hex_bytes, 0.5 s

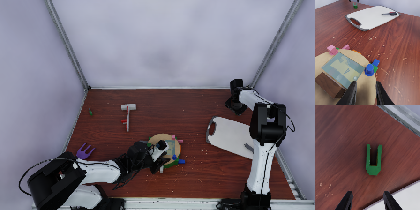R 443 803 654, 33 89 32, 62 5 -78, 43. L 26 772 352, 80 47 38, 45 -5 -89, 31. Camera 862, -1 75 66, 100 2 0

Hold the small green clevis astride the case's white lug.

7F48118667C28018308BC800800800800800800AB6
